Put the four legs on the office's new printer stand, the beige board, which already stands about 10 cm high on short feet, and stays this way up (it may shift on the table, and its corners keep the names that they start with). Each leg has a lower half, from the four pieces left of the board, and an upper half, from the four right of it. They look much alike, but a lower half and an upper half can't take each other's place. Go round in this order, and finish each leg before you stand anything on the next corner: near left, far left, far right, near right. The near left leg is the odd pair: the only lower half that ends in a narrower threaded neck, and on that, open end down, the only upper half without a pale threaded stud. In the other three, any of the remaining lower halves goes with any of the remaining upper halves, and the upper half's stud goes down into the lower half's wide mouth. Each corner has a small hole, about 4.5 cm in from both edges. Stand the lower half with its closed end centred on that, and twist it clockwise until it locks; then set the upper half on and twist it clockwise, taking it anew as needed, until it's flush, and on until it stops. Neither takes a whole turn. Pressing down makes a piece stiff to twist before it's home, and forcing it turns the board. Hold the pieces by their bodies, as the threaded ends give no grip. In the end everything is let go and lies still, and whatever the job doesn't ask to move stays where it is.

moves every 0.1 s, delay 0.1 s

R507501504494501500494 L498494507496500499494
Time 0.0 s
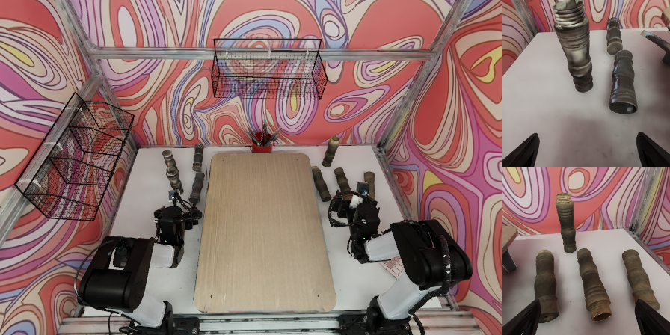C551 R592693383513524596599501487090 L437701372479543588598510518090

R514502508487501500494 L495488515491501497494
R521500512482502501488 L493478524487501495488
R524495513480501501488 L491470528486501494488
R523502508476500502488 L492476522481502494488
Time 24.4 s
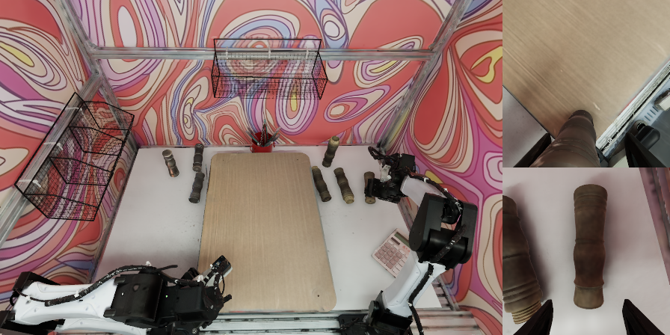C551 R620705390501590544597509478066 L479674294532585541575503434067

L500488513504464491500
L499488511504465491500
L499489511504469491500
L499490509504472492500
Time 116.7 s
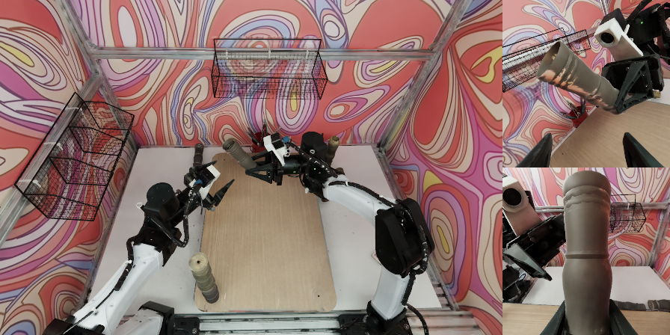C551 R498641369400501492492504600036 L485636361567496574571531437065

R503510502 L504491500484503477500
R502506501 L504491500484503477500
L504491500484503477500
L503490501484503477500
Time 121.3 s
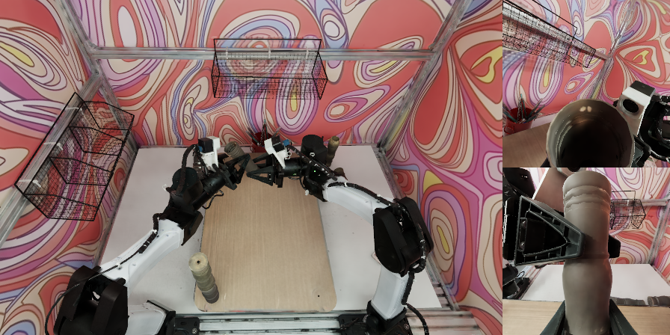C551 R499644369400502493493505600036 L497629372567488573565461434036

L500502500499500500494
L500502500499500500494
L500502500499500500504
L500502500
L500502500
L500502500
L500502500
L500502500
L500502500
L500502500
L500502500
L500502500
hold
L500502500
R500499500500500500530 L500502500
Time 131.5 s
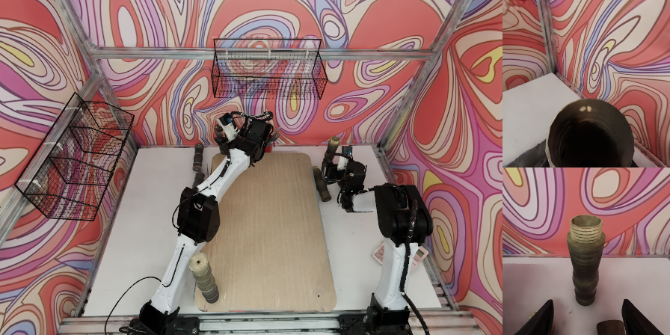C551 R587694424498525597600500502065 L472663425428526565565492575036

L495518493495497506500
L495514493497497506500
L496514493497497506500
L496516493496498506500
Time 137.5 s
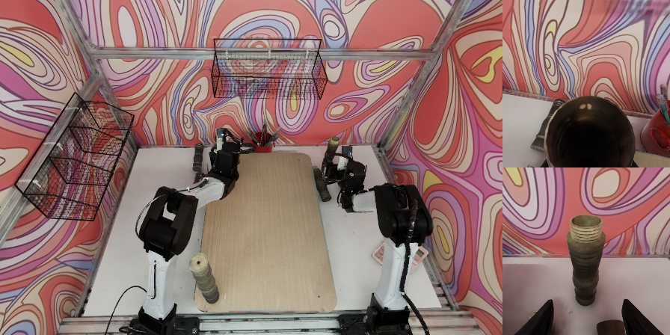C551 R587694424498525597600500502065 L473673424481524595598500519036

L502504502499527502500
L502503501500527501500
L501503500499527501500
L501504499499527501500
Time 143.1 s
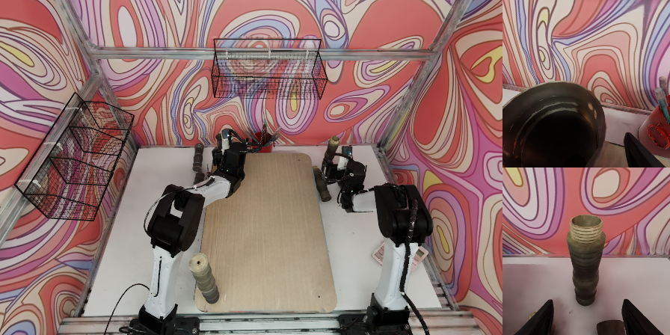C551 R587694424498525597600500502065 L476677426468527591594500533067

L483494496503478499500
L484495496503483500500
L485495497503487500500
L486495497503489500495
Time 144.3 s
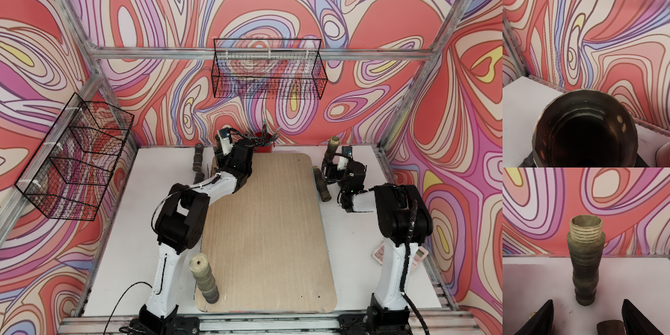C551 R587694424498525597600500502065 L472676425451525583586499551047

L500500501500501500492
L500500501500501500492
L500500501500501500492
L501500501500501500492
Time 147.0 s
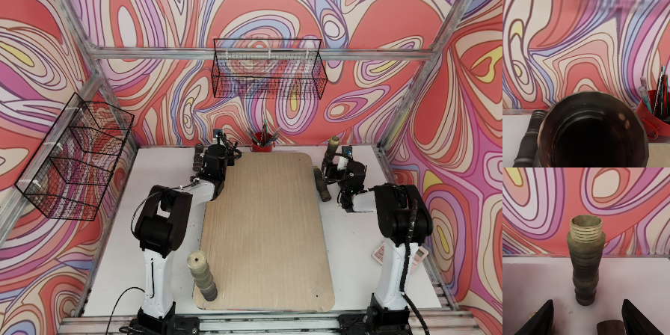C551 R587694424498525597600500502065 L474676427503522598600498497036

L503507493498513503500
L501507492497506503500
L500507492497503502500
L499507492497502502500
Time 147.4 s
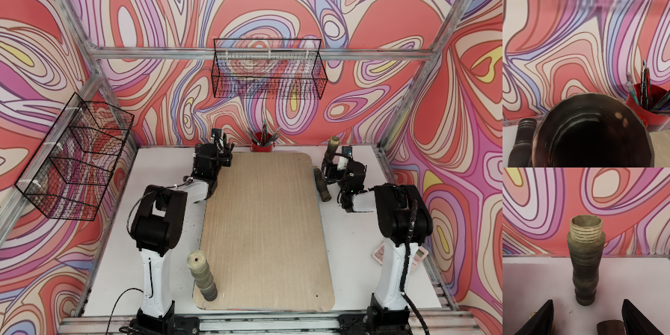C551 R587694424498525597600500502065 L475676428516522596599498484035

L499507492497501502500
L499507492497501502500
L499506494497500502500
L499506496497500501500
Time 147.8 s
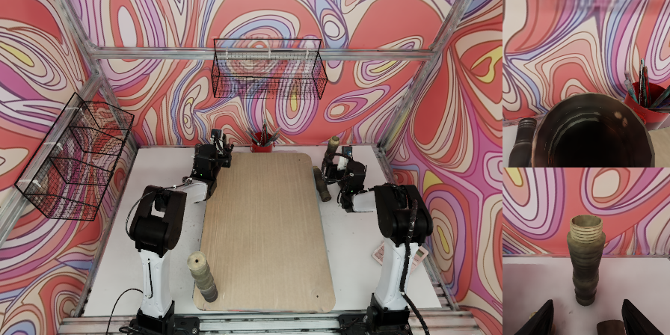C551 R587694424498525597600500502065 L475676426517522596599499483035

L499506497
L499506498
L499506498
L499506499
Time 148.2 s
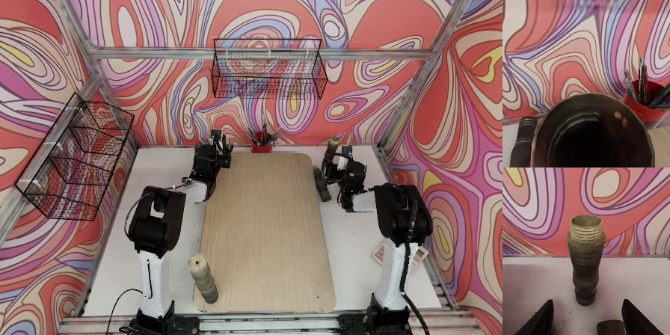C551 R587694424498525597600500502065 L475676426517522596598499483035

L499505500
L499505500
L499505500
L499505500
L500505500
L500505500
L499505500
L499505500
L499505500
L501505500499504501500
L501505500499509501500
L504505499499517502500
L506505498499524502500
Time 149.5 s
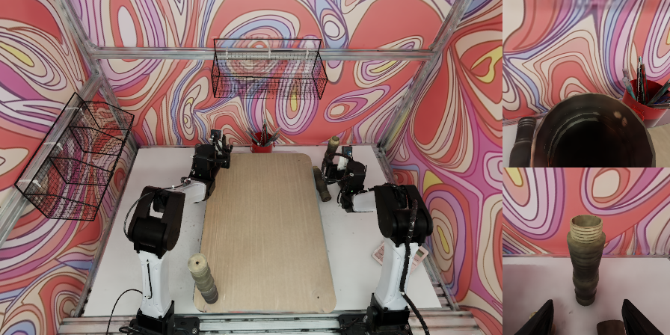C551 R587694424498525597600500502065 L475676426520523595598499479035

L507505498500528502500
L507504498501530503500
L506503500502522502500
L506502501503515502500
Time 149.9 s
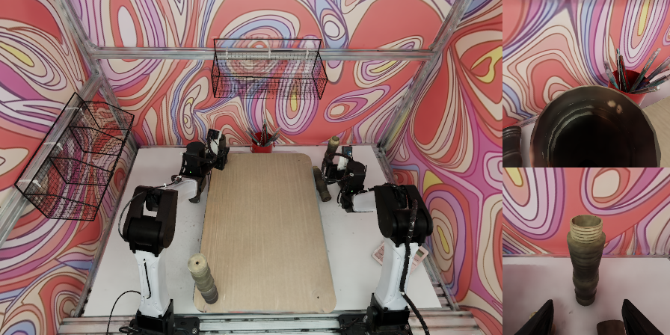C551 R587694424498525597600500502065 L476677424542526587590498457037

L505501502503508501500
L504501503503506501500
L504501503503504500500
L504501504503504500500
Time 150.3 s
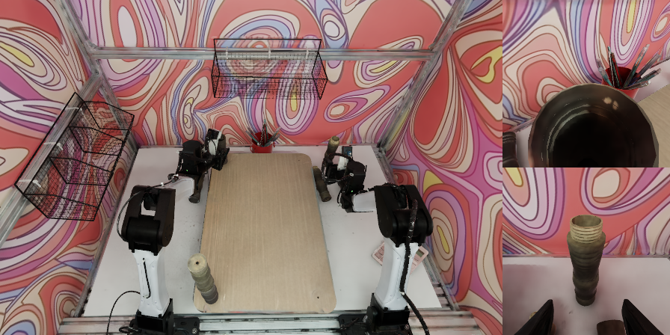C551 R587694424498525597600500502065 L476677424548526584587499451036

L503501503503503500500
L503501503502502500500
L502501503
L500501503
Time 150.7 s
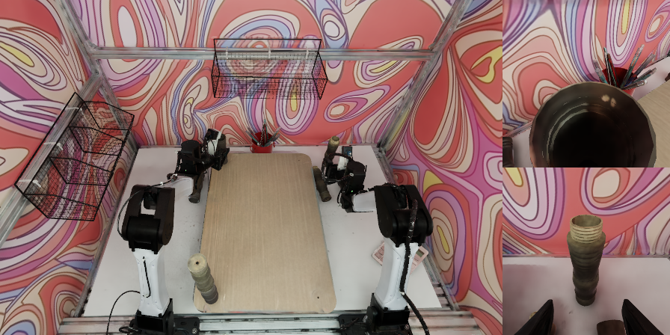C551 R587694424498525597600500502065 L477677424551524582585499447036

L499501503
L499501503
L499501502
L499501502
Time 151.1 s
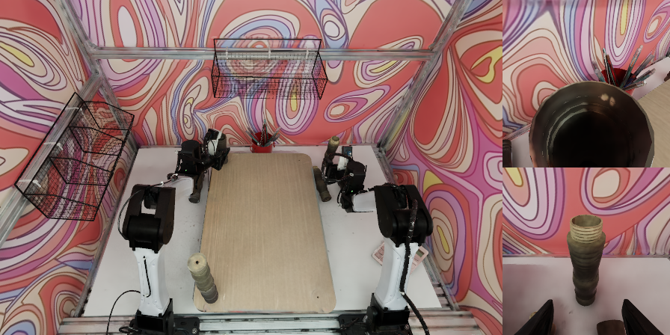C551 R587694424498525597600500502065 L477677424552524582585500447036

L499501501
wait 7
R499502509 L499501501500498500530
R499503518 L499501501500498500530
R498506529 L493489491502499500517
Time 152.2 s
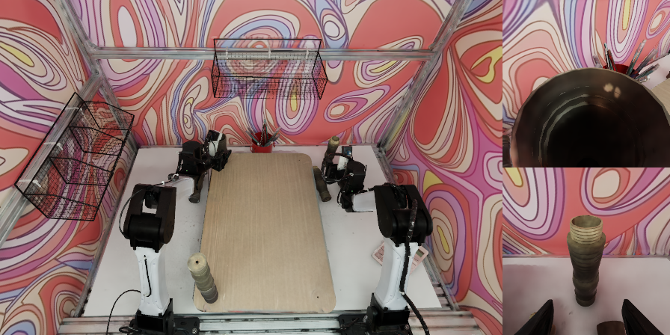C551 R587694426498524597600500502065 L477682425550527582586499448065

R498510534 L486478480504500499500
R498513532 L481474469503500499500
R499514528497500500500 L478464466504500498500
R499512522497500500500 L480450472501500493500
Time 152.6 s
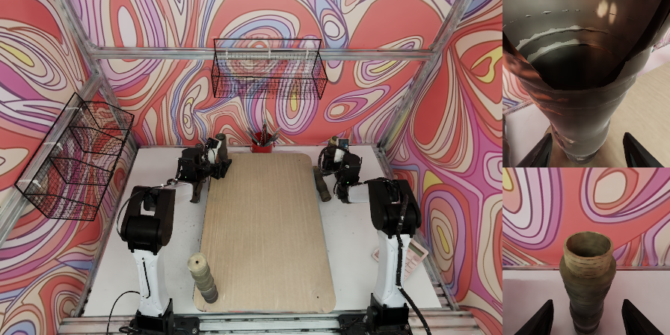C551 R586696437498523597600500502065 L473688416548536580586495450065

R500510518 L485440478498500489500
R500508511 L493439480494500485500
R500507505 L497445479489501482500
R500506501498500500494 L500447480486502480500
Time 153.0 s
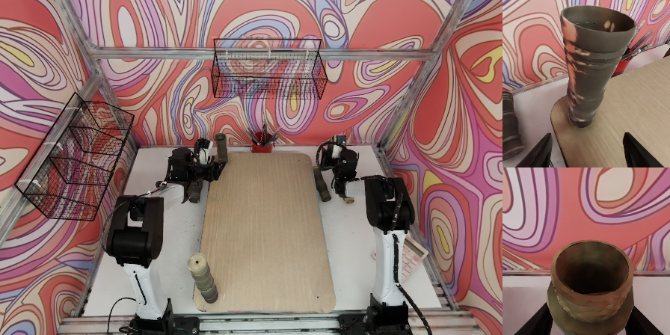C551 R586697441498523597600500502065 L470681409550541576587483453065

R501505501498500500494 L501444482486502479500
R501504501498500500488 L502440482486502479500
R501504501498500500488 L505440480486503479500
R501503501499500500488 L506440480486503479500
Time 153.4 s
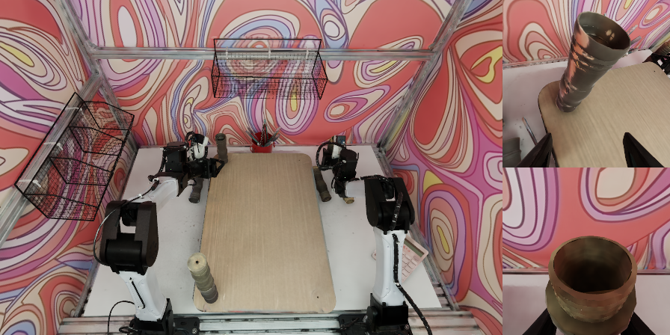C551 R586698441498525597600500502050 L471676405557549566582459460065

R501502501500500500488 L506442479485503478500
R501501501500500500488 L506443479485503478500
R501500501500500500488 L506442479485503478500
R501498500500500500488 L507442478485503479500
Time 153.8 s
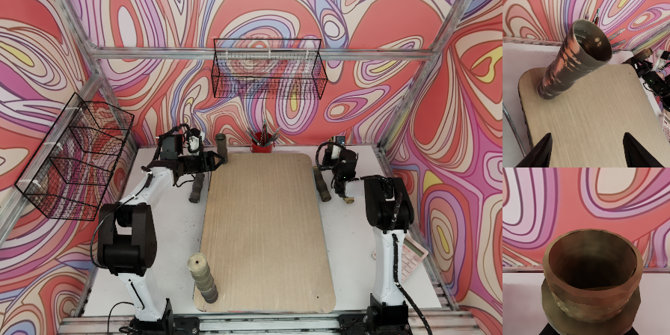C551 R586699441498525597600500502036 L472669400565552555573438472065

R501498500500500500488 L507444478484503479500
R501498500501500500494 L507448477483503479500
R500498500501500500494 L507452477481503478500
R500498500501500500494 L507456478480502478500
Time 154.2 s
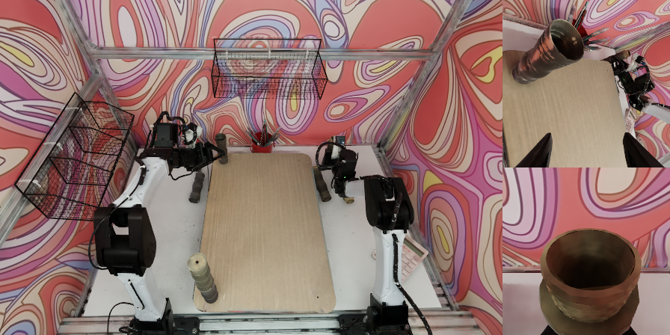C551 R586699442498526597600500502035 L474659396573551546564425483065

R500498500501500500504 L507459478479502478500
L506461479480502480500
L505462481483502481500
L504463483486502483500
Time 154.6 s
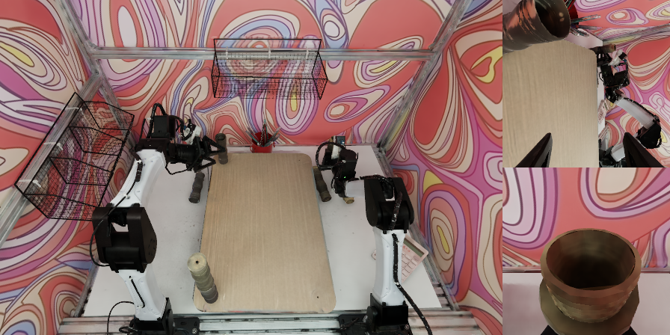C551 R586699442498526597600500502035 L477652392581548534550413503065

L502469486491502486500
L502470489494502488500
L501470490495502488500
L501468491495501488500
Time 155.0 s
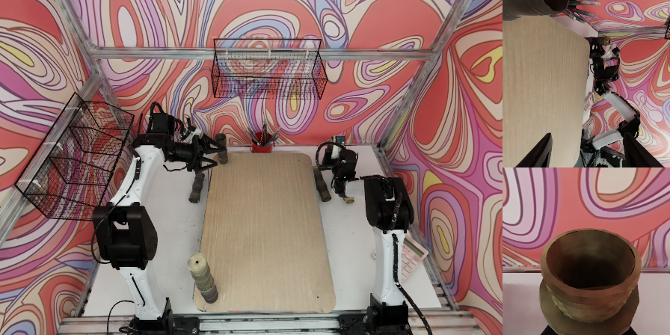C551 R586699442498526597600500502035 L478650389585545528543411514065

L501467490495501488500
L501467490495501488500
L500469492497501489500
L499472494500501490500
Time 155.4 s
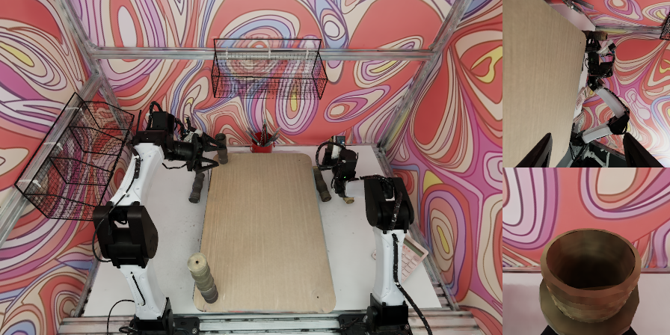C551 R586699442498525597600500502035 L479647387587543525538410521065

L498475495502501492500
L498476496503501493500
L498476497503501493500
L498476497504501493500
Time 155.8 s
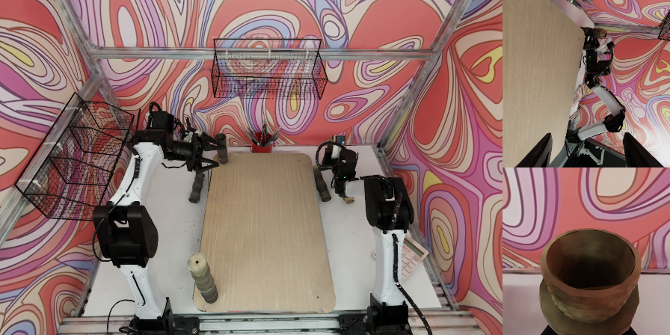C551 R586698442498525597600500502035 L479647387588541524536410523065

L498478498504501494500
L500484497503501496500
L501486498504501498500
L501490498503501499500
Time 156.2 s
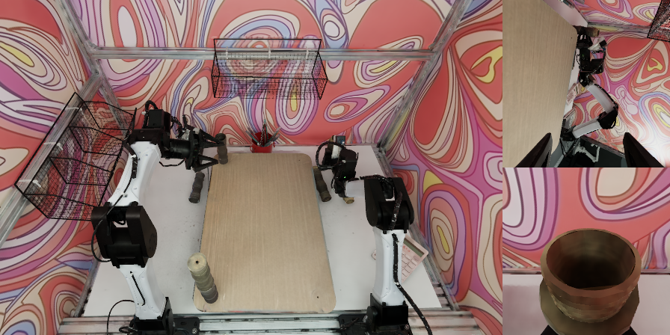C551 R586698442498525597600500502035 L478643387590537524532408522065

L500493498
L500495498
L500497498
L500498498
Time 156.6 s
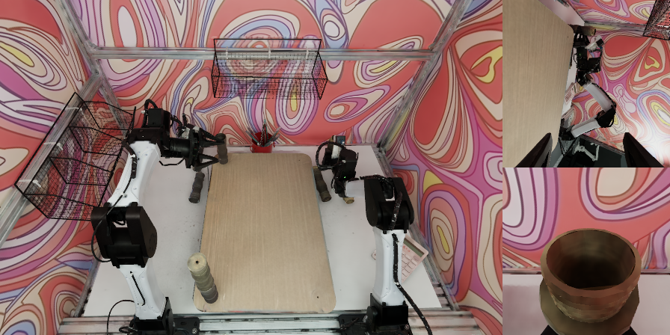C551 R586698442498525597600500502035 L478642386590536524531407521065

L500498499
hold
hold
hold
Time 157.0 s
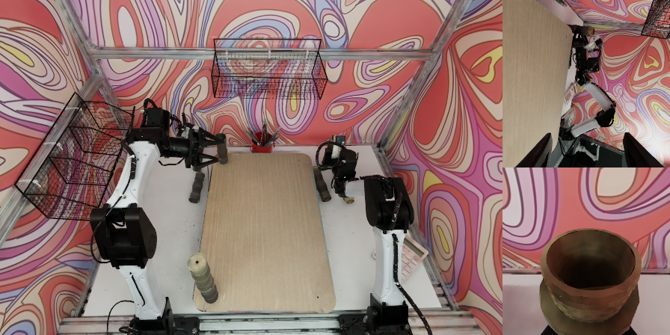C551 R586698442498525597600500502035 L478641386590535524531407520065

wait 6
R500488500
R500476500
R493464499504496498500
R486451499509493496500
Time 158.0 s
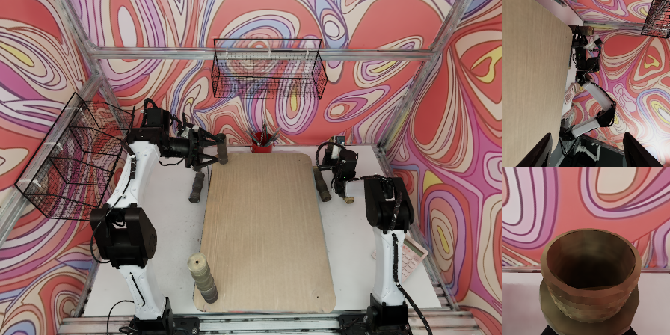C551 R586698441497526597600500503035 L478641386590535524531407520065

R478443500515489493500
R470442500518486490500
R463443499521483489500
R459444497522482488500
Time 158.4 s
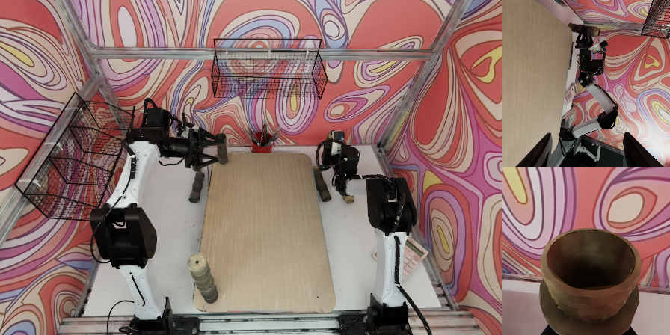C551 R580688442488515598599493513035 L478641386590536524532407520065

R458443494523482488500
R458444492524483487500
R457447488524483487500
R457449485523482487500
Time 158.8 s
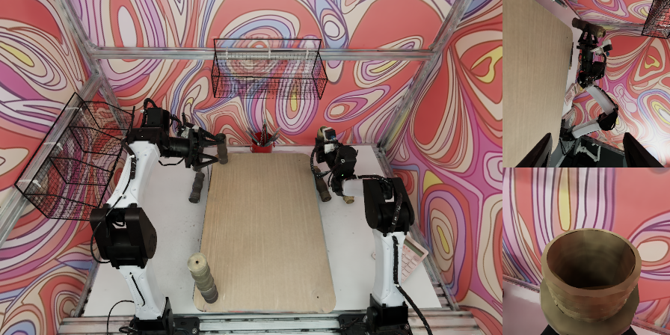C551 R569678441472500596594479527035 L478641386590536524532407520065

R457453482522482487500
R458457479521482487500
R458459475520483487500
R458461472519483487500
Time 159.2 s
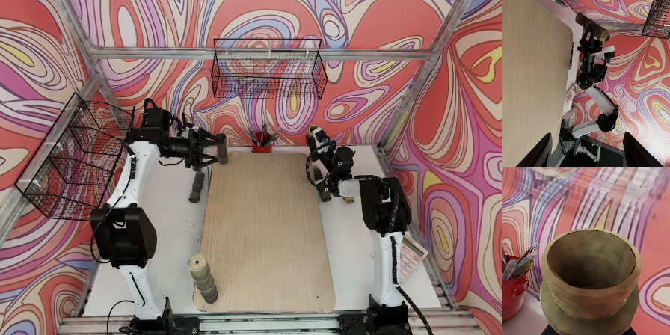C551 R557671436454488588584463539035 L478641386590536524532407520065

R459461469519483487500
R460459467519483488500
R461460466519483489500
R462463465518484489500
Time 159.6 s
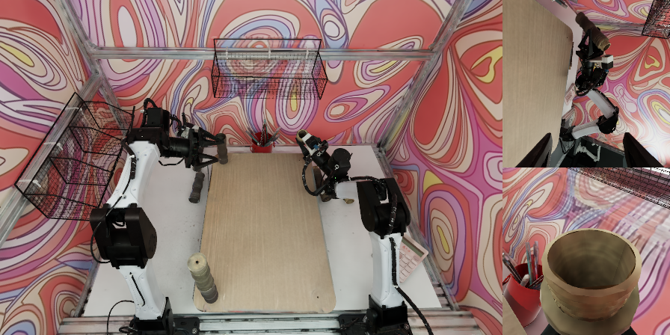C551 R545666428438483577572448546035 L478641386590536524532407520065

R462467465517484489500
R463470464517484490500
R464471464517484490500
R464473464517485491500
